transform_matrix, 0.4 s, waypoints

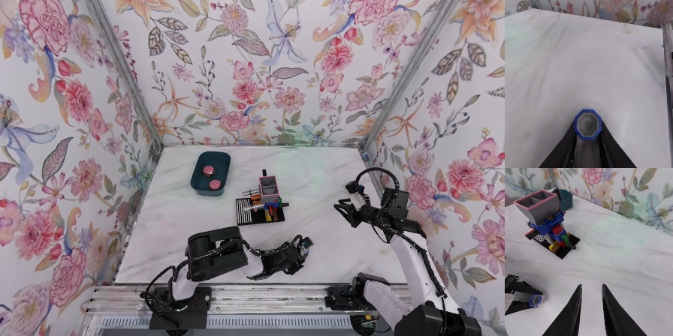R 270 -257 187, 64 51 -57, 63 -78 0, 27. L 152 -134 21, 39 -75 -54, -89 -46 -1, 29. Camera -124 71 882, 63 -1 -77, 0 -100 1
right matrix: 0.441 0.626 0.643 0.270 0.357 -0.780 0.515 -0.257 0.824 0.003 -0.567 0.187; gripper: 0.027
left matrix: 0.237 -0.889 0.392 0.152 -0.484 -0.458 -0.745 -0.134 0.842 -0.013 -0.539 0.021; gripper: 0.029

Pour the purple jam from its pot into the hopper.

right matrix: 0.441 0.626 0.643 0.270 0.356 -0.780 0.515 -0.256 0.824 0.002 -0.567 0.187
left matrix: 0.240 -0.889 0.390 0.151 -0.482 -0.458 -0.747 -0.135 0.843 -0.008 -0.538 0.016; gripper: 0.000
